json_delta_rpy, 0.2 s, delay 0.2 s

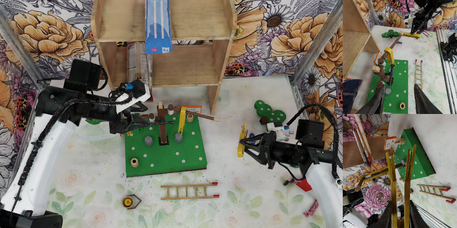R 327 -228 198, 44 77 -46, -37 -31 -88, 25. L 354 75 335, 14 -82 -56, -99 -17 0, 45. Camera -8 14 926, 53 -2 -85, -2 -100 1

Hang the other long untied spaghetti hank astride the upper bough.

{"right": {"position": {"x": 11.3, "y": 2.6, "z": 10.8}, "rotation": {"roll": 5.2, "pitch": 2.6, "yaw": -5.6}, "grip": 0.21}, "left": {"grip": 0.49}}
